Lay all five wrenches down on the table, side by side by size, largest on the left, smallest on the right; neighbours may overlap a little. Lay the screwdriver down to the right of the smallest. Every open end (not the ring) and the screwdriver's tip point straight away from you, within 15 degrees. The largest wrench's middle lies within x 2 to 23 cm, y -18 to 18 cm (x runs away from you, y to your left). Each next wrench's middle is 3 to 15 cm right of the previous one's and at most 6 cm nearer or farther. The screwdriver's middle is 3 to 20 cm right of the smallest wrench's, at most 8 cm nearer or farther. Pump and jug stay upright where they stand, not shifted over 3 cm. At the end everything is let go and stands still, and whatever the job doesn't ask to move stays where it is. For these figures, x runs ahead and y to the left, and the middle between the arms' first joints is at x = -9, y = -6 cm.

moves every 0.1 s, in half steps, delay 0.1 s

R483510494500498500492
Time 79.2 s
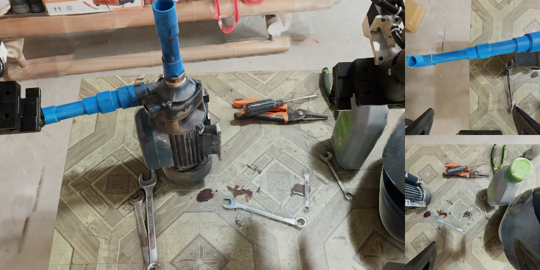C553 R564616358496586550600501505092 L429620351500590544600498506092

R466518489500498500492
R447528485502498500488
R439526484504502499492
R439530482504506499489
R443534484504510499492
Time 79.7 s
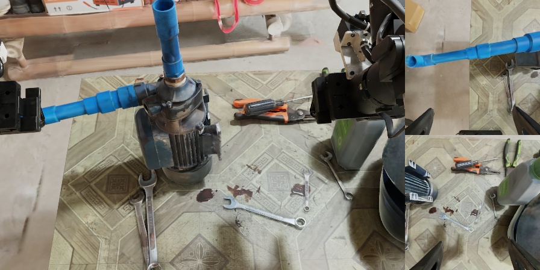C553 R552622356493587549599502511073 L429620351500590544600498506092

R447538483504512499488
R449536485504512499492
R449536485504512499488
R450538487504512499492
R450540487504512499489
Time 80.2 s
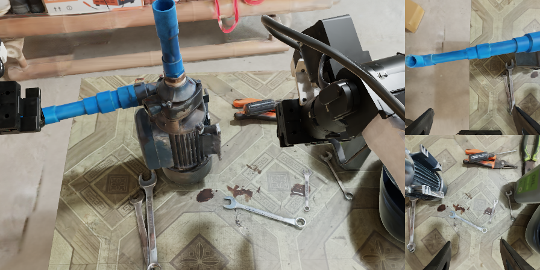C553 R538632353493588548599502512054 L429620351500590544600498506092

R450542489504512499492
R450544491504512497488
R451550493501512496491
R469538496501512496500
R467538495501512496492
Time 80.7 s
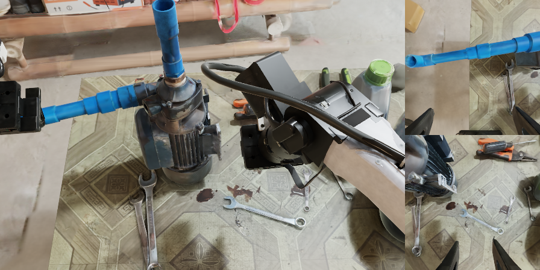C553 R526643350495589546599500511038 L429620351500590544600498506092

R459536494506510497492
R448542489506508497500
R450548487504508497500
R450546487506508497500
R450546487508508497500
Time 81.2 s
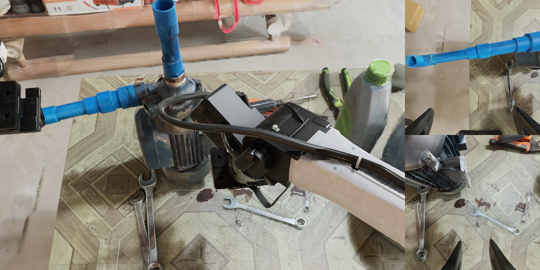C553 R514651346495588547599499511031 L429620351500590544600498506092

R450546487508508497500
R450546487508508497500
R450546487508508497500
R450546487510506499500
R450548487510506499500
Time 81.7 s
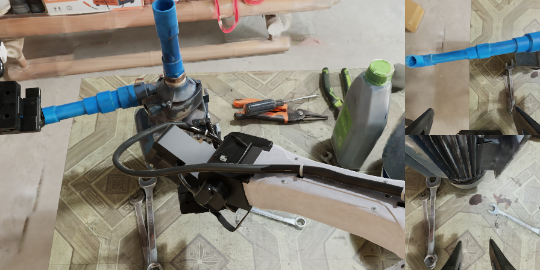C553 R501661342496587549599498512031 L429620351500590544600498506092

R451546485510506499500
R451548485512504496500
R449546485512504498500
R445540485514502500500
R446530489514502502500
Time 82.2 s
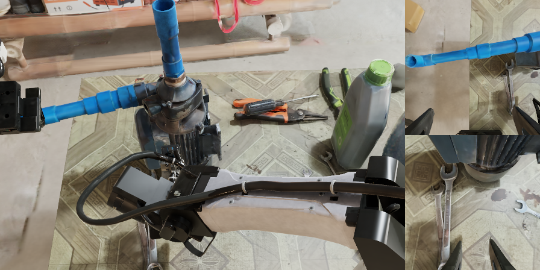C553 R489672338495585552599497514031 L429620351500590544600498506092

R459516496512502502500
R462508501513502504500
R458502504513502508500
R458500504513500508500
R462498503513500506500
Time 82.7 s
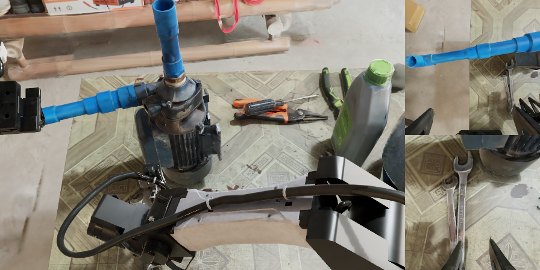C553 R482677335494583555599498515031 L429620351500590544600498506092

R466494505511502507500
R471492508511502505500
R475492512511502507500
R480494515511502507500
R484498516509502505500
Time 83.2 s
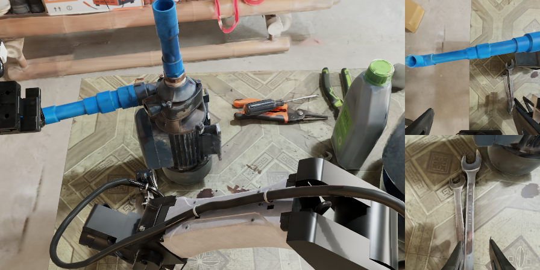C553 R478679335492582557599499515031 L429620351500590544600498506092

R492506515508502501500
R496504513506502499500
R499502510506502497500
R499498510506502499500
R499498508506502499500
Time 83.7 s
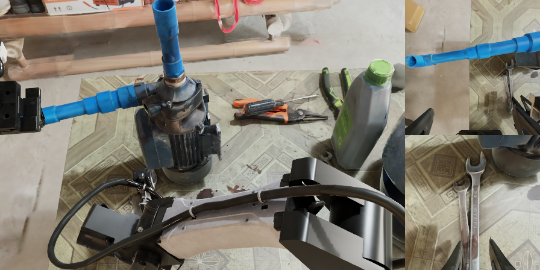C553 R477680336491581558599500515031 L429620351500590544600498506092

R499496508506502499500
R499496508506502499500
R499496508
R499496506
R497496505
R496498503
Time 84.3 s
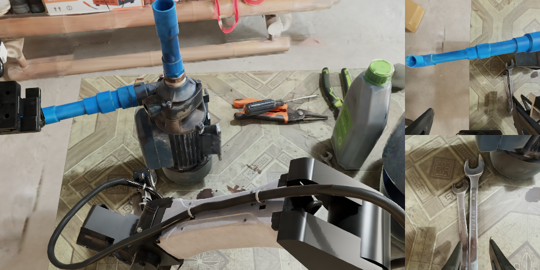C553 R478680337492580560599499514031 L429620351500590544600498506092

hold
hold
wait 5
R501518518500502500500
R503538536500504500500
R508556545499504496500
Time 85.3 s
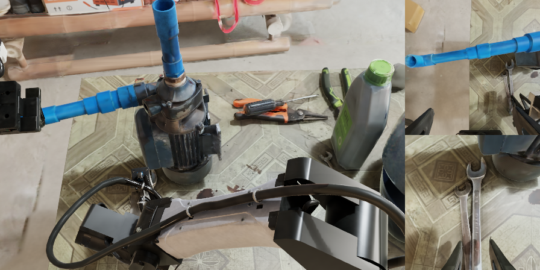C553 R475681340490579561599503513031 L429620351500590544600498506092

R516564540497502490500
R518560526494498489500
R518552516494496489500
R517536504495494493500
R517526494493494493500
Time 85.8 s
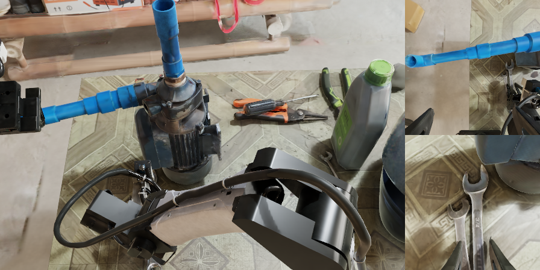C553 R474689348492578563599503510031 L429620351500590544600498506092

R521524489493496491500
R521522489493496491500
R521522489493496491469
R521522489493496491469
R519522489493498493485
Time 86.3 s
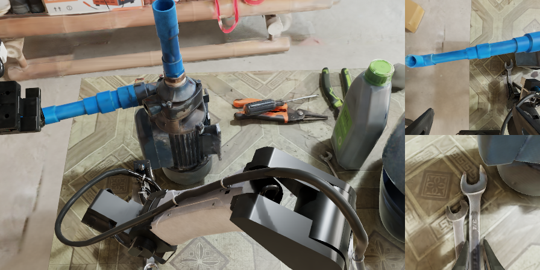C553 R474689348491578562599502511016 L429620351500590544600498506092

R519522489493498493485
R519520489493498493485
R505482495496498501490
R492442501499498506490
R477430493499496508490
R450422487502494514490
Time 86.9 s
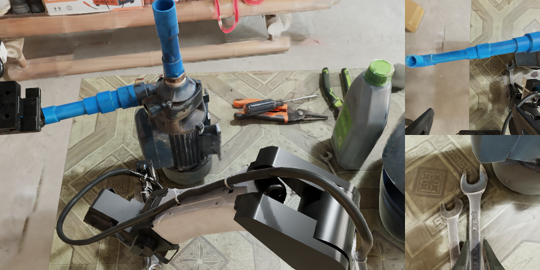C553 R478688347496580560599497512016 L429620351500590544600498506092

R432428491504496518490
R429432496508498517490
R434442501510500517490
R444456502510504513490
R452466503508504511490
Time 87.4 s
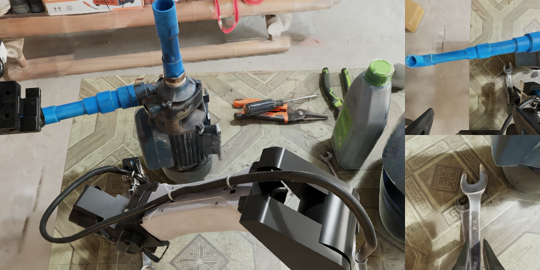C553 R472684344493582557599497515016 L429620351500590544600498506092

R456468504508506511490
R460468504510506511490
R462468503510506511490
R464464505510506513490
R465460509510506513490
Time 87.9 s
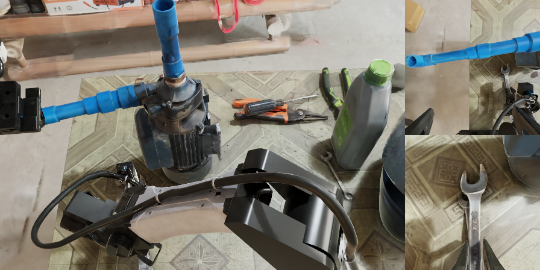C553 R470686343496583556599494515016 L429620351500590544600498506092

R467460509512504512490
R467462509512504514490
R467462509512504514490
R473466510510504513490
R481472511509504509490
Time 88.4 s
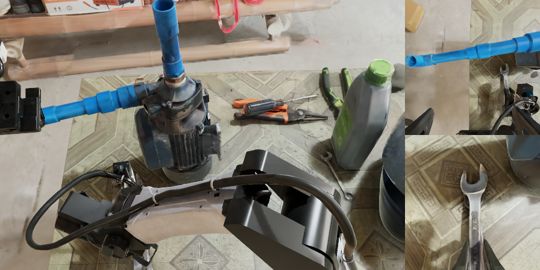C553 R467683343494581558599498514016 L429620351500590544600498506092

R491482507507502505490
R497490505
R498494500
R500496500
R500496500
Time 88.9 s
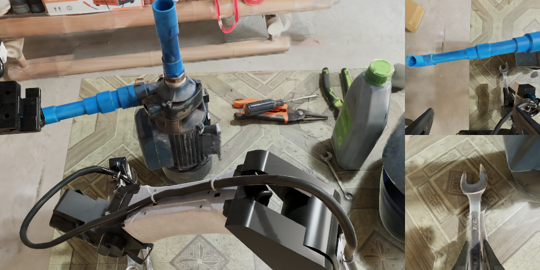C553 R466682344493579560599499513016 L429620351500590544600498506092

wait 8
R506492473500494502490
R513486448500488502490
R531490431500488500490
R547500431500492498490
R565512442
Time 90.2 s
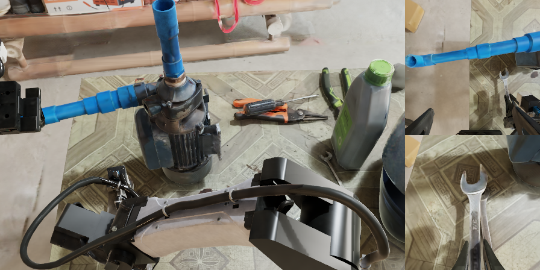C553 R468678335487579560598501520016 L429620351500590544600498506092

R576516451499506496490
R585516474500514498490
R594514493502520498490
R593522517503524495490
R585526528503526495490
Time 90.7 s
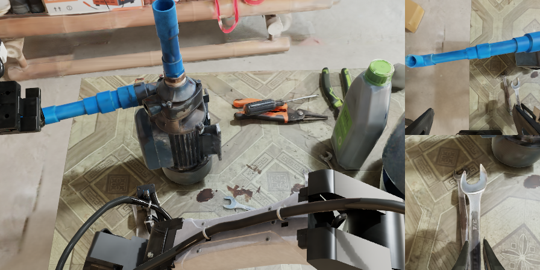C553 R481679328488579560599502517016 L429620351500590544600498506092

R567528529503522495490
R547534520503516494490
R532540512503510494490
R529544508501508492490
R533548507500508488490
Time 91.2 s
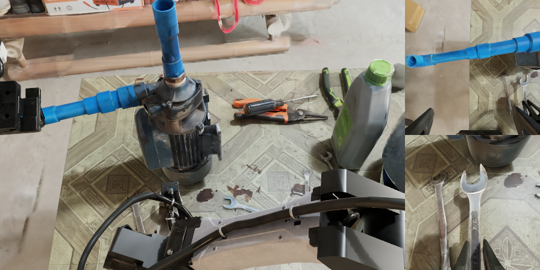C553 R487682332491577563600505508016 L429620351500590544600498506092

R533550505500506484490
R533552505500506484490
R531546504498506486490
R527544504498506488490
R521542505499506490490
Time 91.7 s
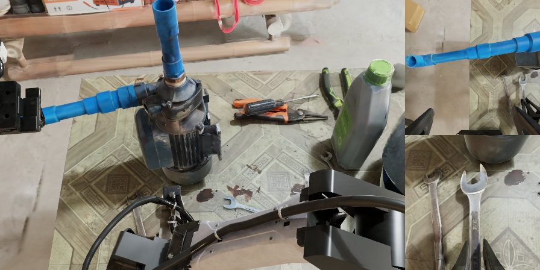C553 R488685332492577563600504508016 L429620351500590544600498506092

R521544505498506488490
R525540505498506486490
R527536504498504488490
R525530505499504490490
R527530504498504488490
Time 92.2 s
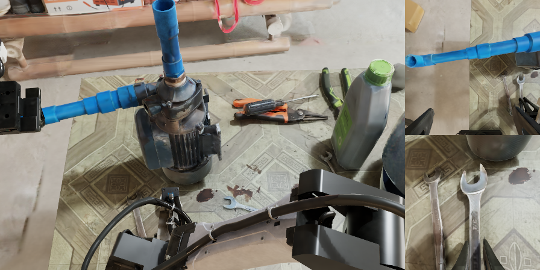C553 R487686333491577564600505507016 L429620351500590544600498506092

R529530502498504486532
R529530502498504486532
R526528500498504488522
R520524497497502490500
R512514496497502494500
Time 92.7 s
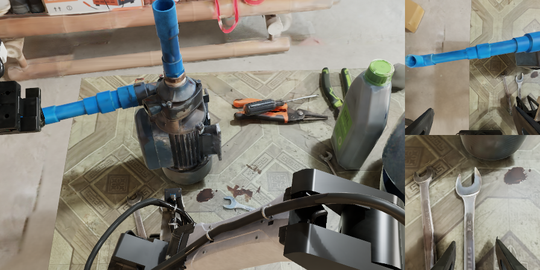C553 R489689333496577564600500506046 L429620351500590544600498506092

R506508497
R504504497
hold
hold
hold
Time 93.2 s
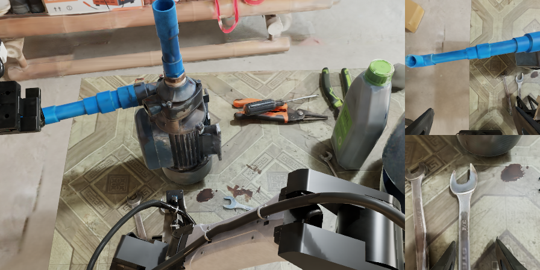C553 R490690333497577564600499505046 L429620351500590544600498506092

hold
R484466502501500508500
R469430506504500516500
R463400507503498518500
R457378508503498522500
R454392504497494519500
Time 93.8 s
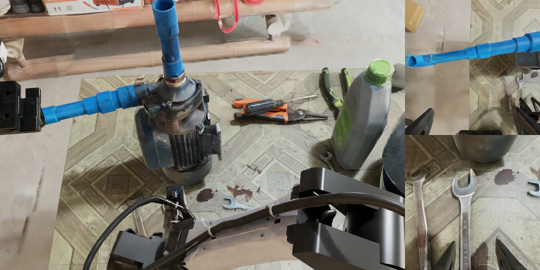C553 R491682333499577563600497504047 L429620351500590544600498506092

R451414499490490516500
R440454492477484507500
R432478487468478502500
R421486487464474499494
R423490483461472497494
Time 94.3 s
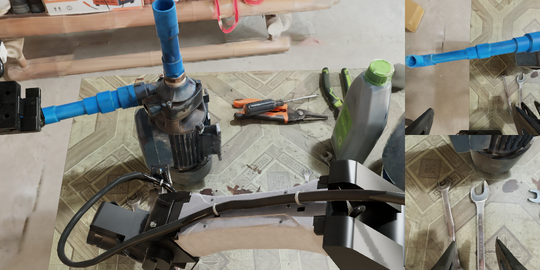C553 R483674333497585552599497510044 L429620351500590544600498506092

R433484485470476504500
R438482487475478508500
R446484487477478507500
R454486492483482506500
R469496492487486506500
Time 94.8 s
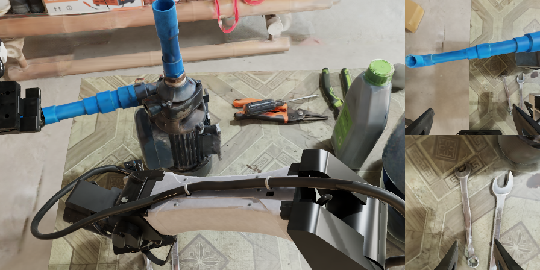C553 R476674331494593537598498520041 L429620351500590544600498506092

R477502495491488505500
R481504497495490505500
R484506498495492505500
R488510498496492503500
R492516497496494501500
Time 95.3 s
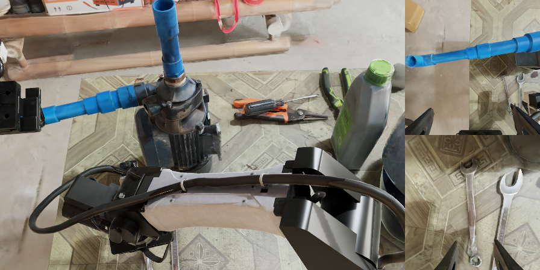C553 R474675331493594534598499522041 L429620351500590544600498506092

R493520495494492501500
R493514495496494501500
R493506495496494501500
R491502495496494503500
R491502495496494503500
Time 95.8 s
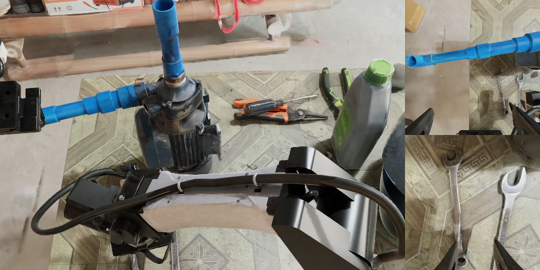C553 R475678331494594534597498523041 L429620351500590544600498506092

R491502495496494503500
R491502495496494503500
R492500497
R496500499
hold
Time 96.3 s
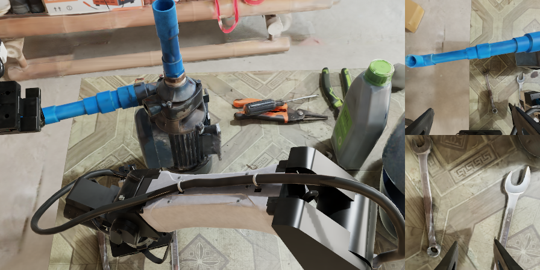C553 R474678330493595532597499525041 L429620351500590544600498506092

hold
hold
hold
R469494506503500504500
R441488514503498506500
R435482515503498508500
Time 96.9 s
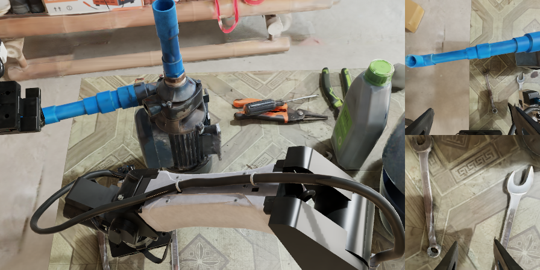C553 R471679331492595531597499525041 L429620351500590544600498506092

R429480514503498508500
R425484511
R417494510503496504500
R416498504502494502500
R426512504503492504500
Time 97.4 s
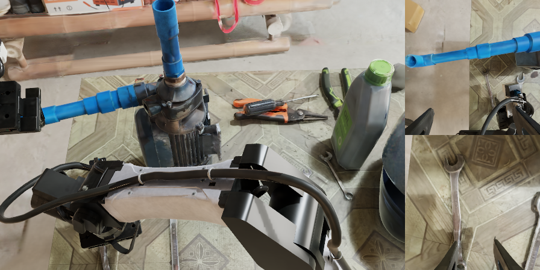C553 R457680335491594532596501526041 L429620351500590544600498506092

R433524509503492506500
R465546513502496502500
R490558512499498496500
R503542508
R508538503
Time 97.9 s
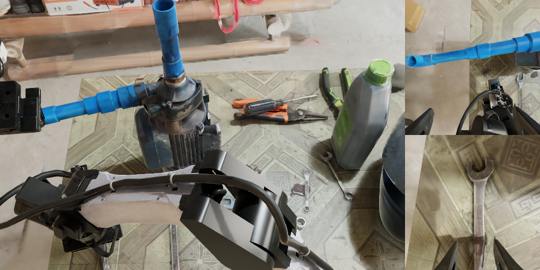C553 R450689337490594532596501529041 L429620351500590544600498506092

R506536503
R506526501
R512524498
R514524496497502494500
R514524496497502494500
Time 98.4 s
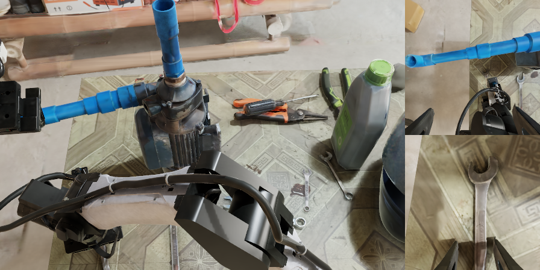C553 R450691338488594533595502530041 L429620351500590544600498506092

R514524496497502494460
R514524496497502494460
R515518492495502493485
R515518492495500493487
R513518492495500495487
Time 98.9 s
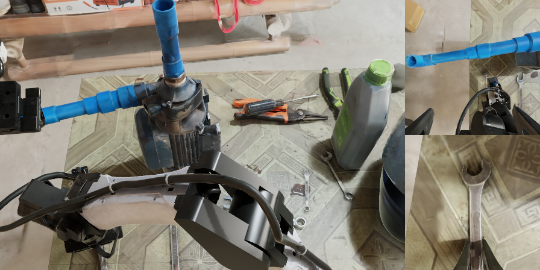C553 R450691339488593534596502529013 L429620351500590543600498506092

R513518492495500495487
R503474495498500500490
R492430501501502508490
R502420498499500504490
R508412497499500504490
R502416502501502508490
R495422505504500512490
R483426508506500515490
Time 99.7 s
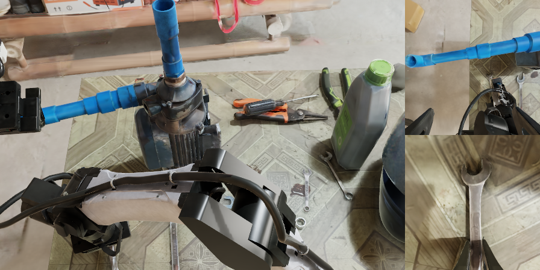C553 R456689336497596529595494529013 L429620351500590543600498506092

R481426509506500515490
R479426509506500515490
R479426509506500517490
R475428512508500517490
R475428512508500517490
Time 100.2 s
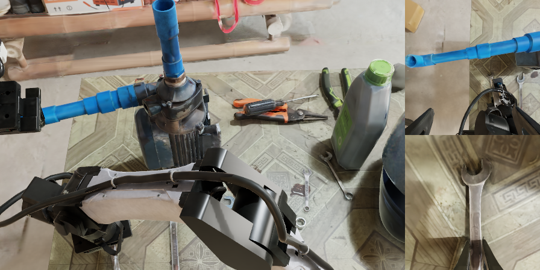C553 R456688336498596528595494529013 L429620351500590543600498506092

R479434509508500515490
R487454508506500511490
R496480503
hold
R504508501
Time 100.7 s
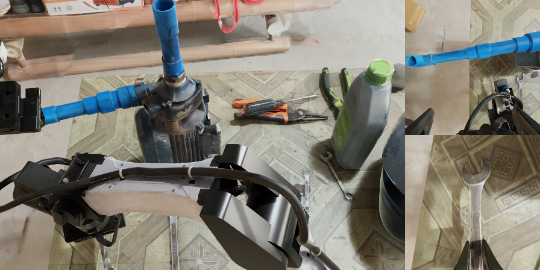C553 R453679338490594531596501529013 L429620351500590543600498506092

R502508502
R502508502
R502508502
R502508502
R502508500
R502508500
R502508500
R502508500
R529516492497504494490
R556524484497506492490
R566526481495508491490
R570502482497510496490
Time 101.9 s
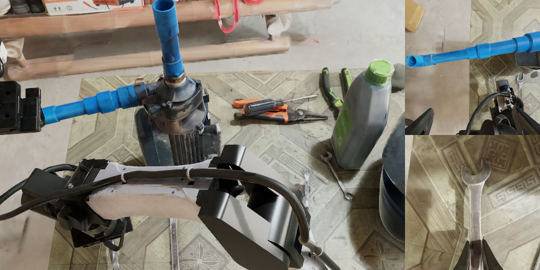C553 R460685336497596529596494529013 L429620351500590543600498506092

R570482482501514504490
R578478481501516506490
R580482483499516506490
R583490484499516504490
R585494486499514504490
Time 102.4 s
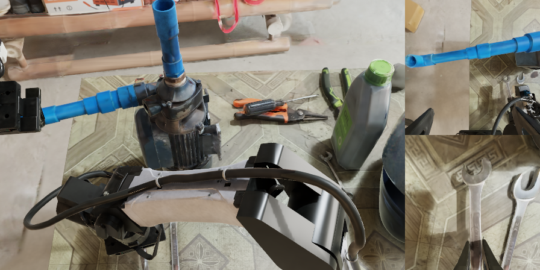C553 R474683332499596529597494523013 L429620351500590543600498506092

R585494486501514506490
R585494490501516506490
R584496496501516506490
R585500500503516506490
R583510500503516504490
